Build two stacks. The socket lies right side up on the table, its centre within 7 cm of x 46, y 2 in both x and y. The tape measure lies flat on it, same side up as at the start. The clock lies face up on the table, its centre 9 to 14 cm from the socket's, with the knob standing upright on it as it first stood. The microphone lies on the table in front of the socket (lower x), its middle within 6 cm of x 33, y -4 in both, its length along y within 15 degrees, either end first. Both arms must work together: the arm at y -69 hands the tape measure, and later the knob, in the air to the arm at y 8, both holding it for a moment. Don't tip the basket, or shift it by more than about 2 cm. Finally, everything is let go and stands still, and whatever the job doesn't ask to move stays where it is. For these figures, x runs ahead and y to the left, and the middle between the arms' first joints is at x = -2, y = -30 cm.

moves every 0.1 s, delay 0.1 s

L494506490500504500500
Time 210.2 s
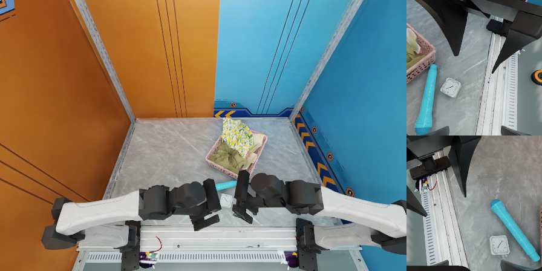C550 R527667297438578514531507595074 L501668295569571514523497403074

L489512480500508500500
L482520470500511501500
L478530462499515504500
L477535461499516506500
L478536462499516505500
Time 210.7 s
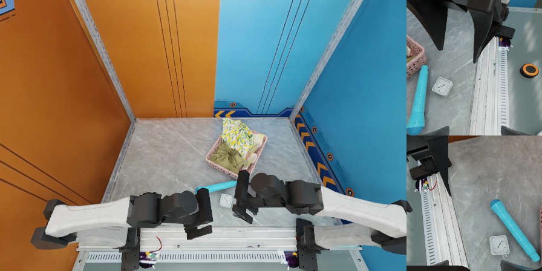C550 R527667297438578514531507595074 L496671286572569506511497401074

L477535462499516505500
L477534461499516504500
L483527471499513504500
L483529472500512504500
L482531471500513504500
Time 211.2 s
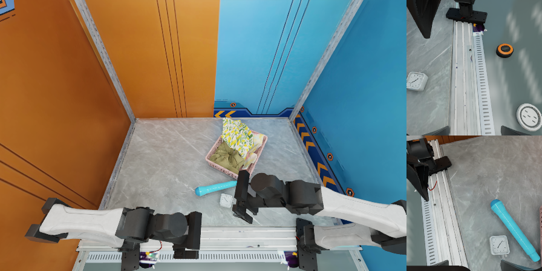C550 R527667297438578514531507595074 L490678274571570494494497400074

L478536465500515504500
L481531475500511505500
L483531475500510504500
L482532473500510503500
L478537467501513504500
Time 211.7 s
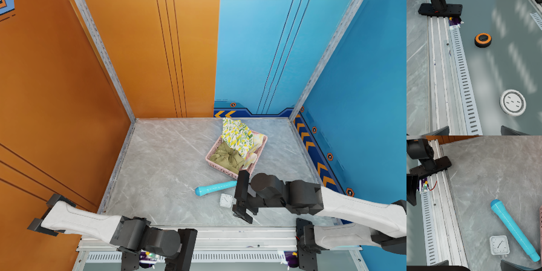C550 R527667297438578514531507595074 L484686262568571481476497403074

L482531478501508504500
L485531480501507504500
L485532478501507503500
L484533477501507503500
L486534480501506504500
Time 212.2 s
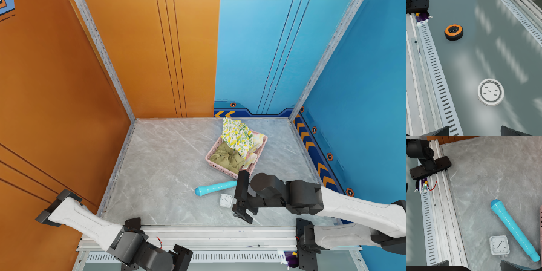C550 R527667297438578514531507595074 L478695250562572470460496409074

L491531485501504503500
L493530487501503503500
L496531489502503504500
L498530493503501504500
L499528495503501504500
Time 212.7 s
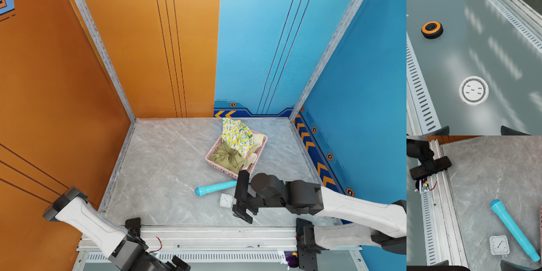C550 R527667297438578514531507595074 L478700244560571465454496412074

L498526497503500504500
L498525499503500504500
L498526500503500504500
L498526501503499504500
L498527502503500505500
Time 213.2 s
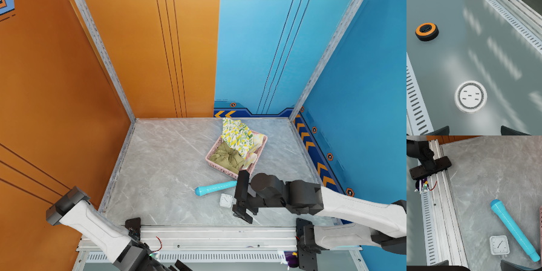C550 R527667297438578514531507595074 L480703242561571464453496412074

L496524503503500505500
L494522504503500505500
L492521504503500505500
L491521505504500505500
L490522506504500506500
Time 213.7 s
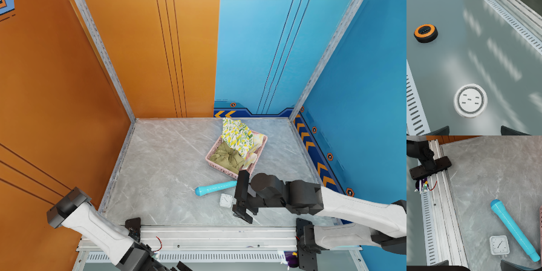C550 R527667297438578514531507595074 L481704241561570464453496412074

L491519506504500506500
L494511504502500503500
L497504502
L498502501
hold
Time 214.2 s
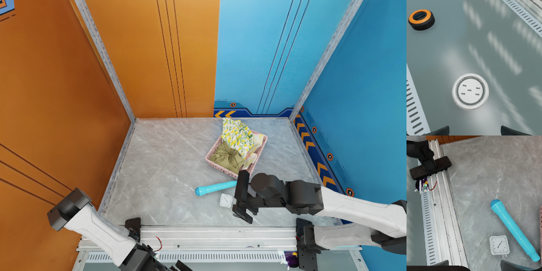C550 R527667297438578514531507595074 L479709243558574466453496412074

hold
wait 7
L510507497
L519515494
L526522492
L527522491
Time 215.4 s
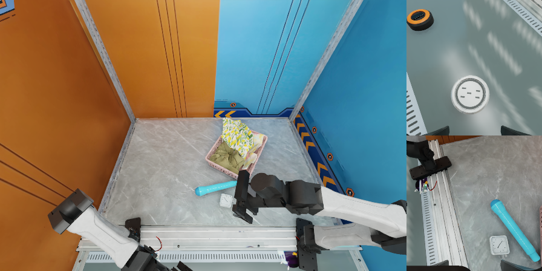C550 R527667297438578514531507595074 L481713241557575467453496412074

L526514492
L526506489498500497500
L525500488497501497500
L524498488497501497500
L525494488497501496500
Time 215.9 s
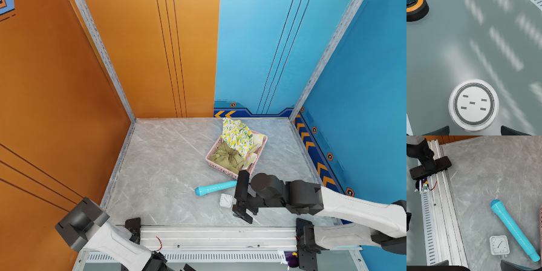C550 R527667297438578514531507595074 L486720240556577469454497411074

L521492489497501496500
L520493490497501497500
L519494490498501498500
L520495490
L520495490
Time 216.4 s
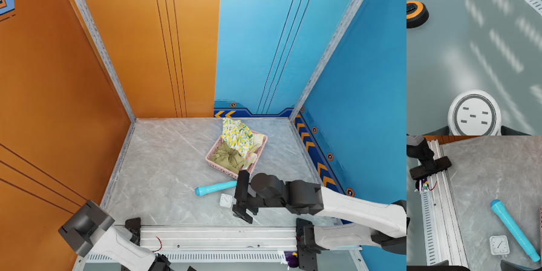C550 R527667297438578514531507595074 L490720238557576468454497411074

L517495491498501498500
L514495493498501498500
L512495494
L511495495
L511495495
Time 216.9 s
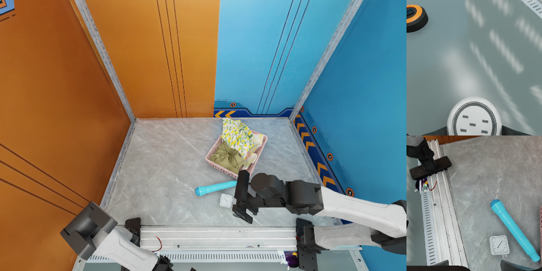C550 R527667297438577514531507595074 L491720237557575468454497411074

L511495495
L509496495
L506497497
L502499498
hold
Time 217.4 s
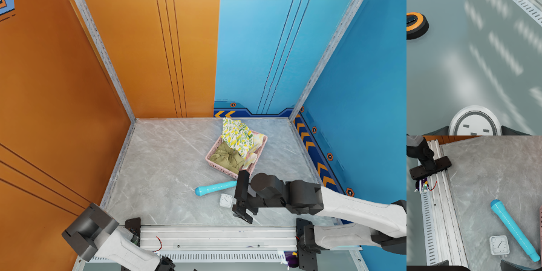C550 R527667297438577514531507595074 L494719236558574466454496412074

hold
hold
hold
L500500501500500500460
L500500501500500500460
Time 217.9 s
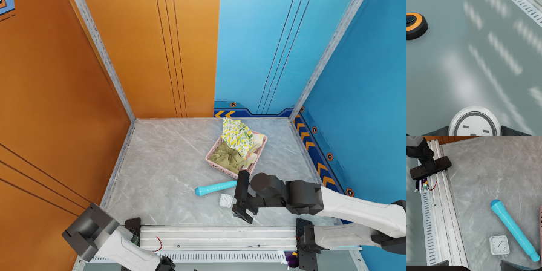C550 R527667297438577514531507595074 L494719236558574466453496412069

L499500500500500500460
L500500501500500500460
L500500501500500500460
L499488501500496500490
L499476502500492500490
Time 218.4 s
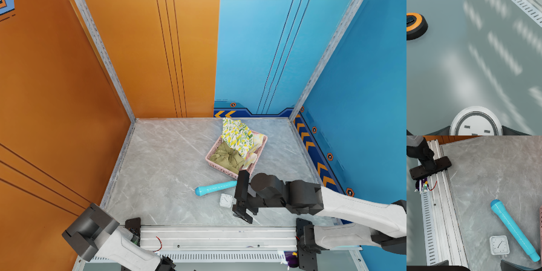C550 R527667297438577514531507595074 L494719236558574466453496412069

R502502496500502499500 L495469515500486500490
R503503492499503497500 L492465528500481499490
R504504490499504497500 L488472534500481500490
R506506488498506495500 L484485542502481502490
R509508488498508494500 L480495549503481504490
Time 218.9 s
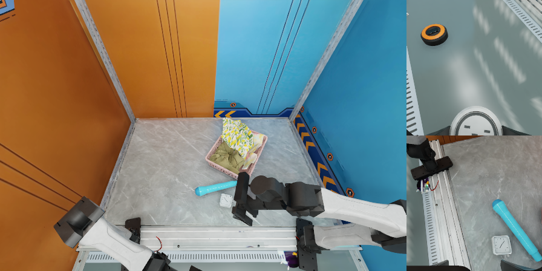C550 R526667295439577515532507595074 L493707241565571473466495406069

R512509486498509493500 L476500554503481504490
R512509490498508493500 L476507543503486505490
R514510489498508492500 L474511542503487505490
R515510488498510491500 L474512542502487505490
R516511484497510490500 L472510549502485505490
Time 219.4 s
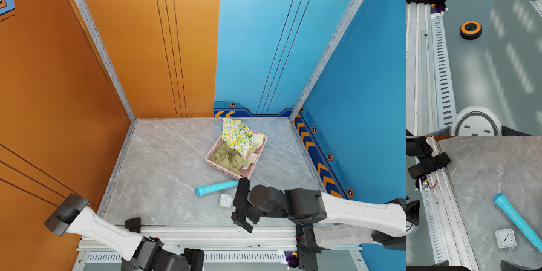C550 R528669290443580517538507592074 L489705256568571485484495401069

R514510488498509491500 L476508537502488505490
R514512489498510491500 L476509535502490505490
R515515488497511489500 L474512537502490505490
R515516484497511488500 L471512545502488505490
R513515488498510489500 L474512533501492505490
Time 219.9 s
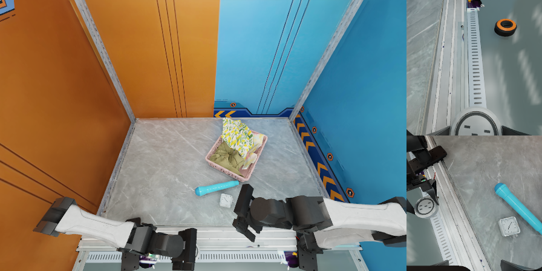C550 R530670284448583519546509588074 L484703273571571499503496400069

R514516488498510489500 L475512529501493505490
R515516487497511489500 L474513530500493506490
R515517484497511488500 L471513538500491506490
R513514488498510490500 L475513527500494505490
R514515488498510490500 L475513523499495505490
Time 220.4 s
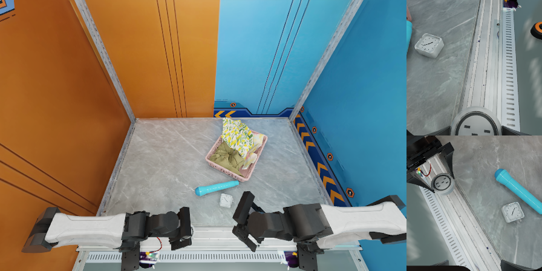C550 R532673278455587520554509583074 L479702288570571512520496402069

R515515488498511489500 L475514524499495505490
R515516484497511489500 L474513533498492505490
R513514488498509490500 L478513523499495505490
R514515488498510490500 L479513520498496504490
R515514487498510490500 L480512521498496504490
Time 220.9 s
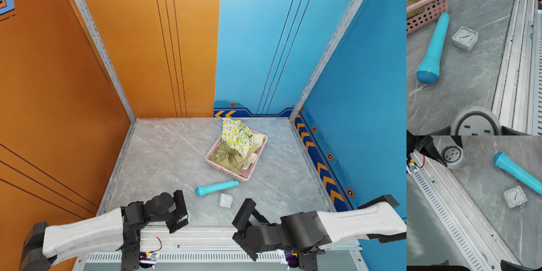C550 R535676273462591520563509577074 L473703300567571520531496405069

R515515484498511489500 L477512531498493504490
R513513488499509490500 L482512520498495504490
R514514489499510490500 L485509520498496503490
R514514488498510490500 L487506524498496501490
R515515484498510490500 L485504534499492501490
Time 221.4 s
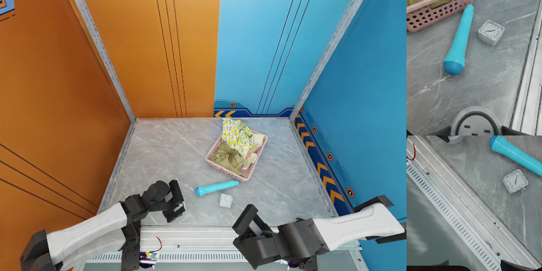C550 R538679267470593519570509571074 L465706312561575526544495410069

R513513487499508491500 L492499527501495499490
R514513487498509491500 L498492529503496497490
R514513486497510491500 L498491535504494496490
R515515482496510490500 L493492545504491497490
R513513485497508491500 L496493534504494497490
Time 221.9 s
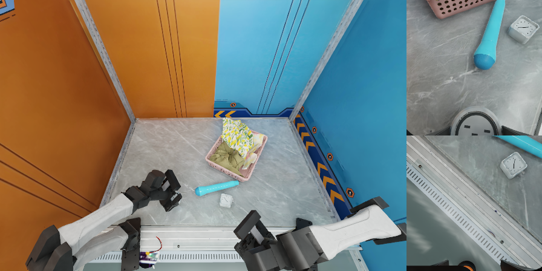C550 R540682262476595518577508563074 L459708324556577532557493418069

R514513483496508491500 L497492534504494497490
R514514482496509490500 L496492537504493497490
R516515479495510489500 L492494545504490498490
R514514483496508490500 L495493536504492498490
R514513483495508491500 L495493535504493498490
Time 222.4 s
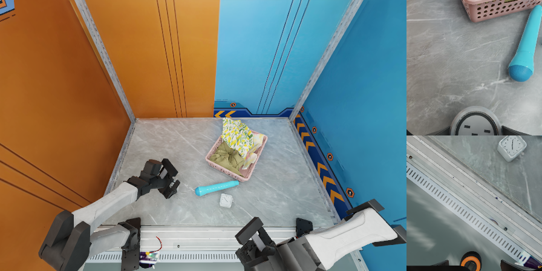C550 R542685256482597515583507556074 L455708337551576539567493426069

R515514481495509491500 L493493538504492498490
R517516478494509490500 L490495546504489499490
R516516483496507490500 L493494536504491499490
R517518484496508489500 L493494536504491499490
R519520483496509489500 L490495540504489499490
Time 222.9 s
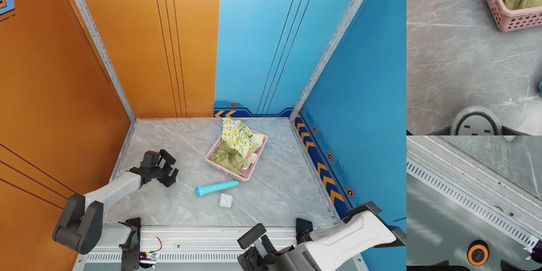C550 R543686250484598510587510548074 L452708350548575545573494432069

R521522480495510488500 L486497547503486499490
R521521485497508488500 L489496537503488500490
R521523486497508488500 L489496537503488500490
R521524485497509488500 L488496539503487500490
R522526482496509488500 L484498547502484500490
